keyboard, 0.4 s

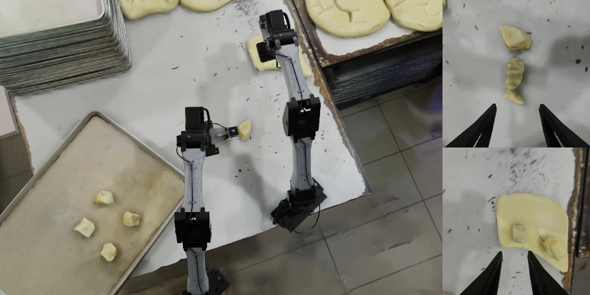R 168 1358 635, -8 96 28, 96 -1 28, 42. L -32 1371 326, 27 93 25, 23 19 -95, 67. Camera 1459, 0 98 21, 100 0 0

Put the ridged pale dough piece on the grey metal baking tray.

L> d6 f3 w6 e2
